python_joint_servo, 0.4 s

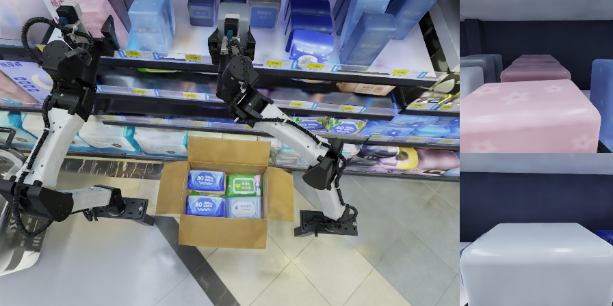R joints 59 123 130 14 58 -19, 410 -1 496, 98 -2 18, -2 -100 2, 72. L joints -7 72 75 7 -7 2, 415 369 496, 98 0 18, 0 -100 0, 74. Camera -149 -21 966, 39 1 -92, 7 -100 2
right.servo_j([1.027, 2.155, 2.267, 0.242, 1.019, -0.326])
right.gripper.move(0.072)
left.servo_j([-0.119, 1.253, 1.302, 0.128, -0.116, 0.027])
left.gripper.move(0.074)

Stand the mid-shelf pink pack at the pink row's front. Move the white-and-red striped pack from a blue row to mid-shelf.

right.servo_j([1.027, 2.159, 2.262, 0.248, 1.000, -0.323])
right.gripper.move(0.062)
left.servo_j([-0.119, 1.253, 1.302, 0.127, -0.116, 0.026])
left.gripper.move(0.063)
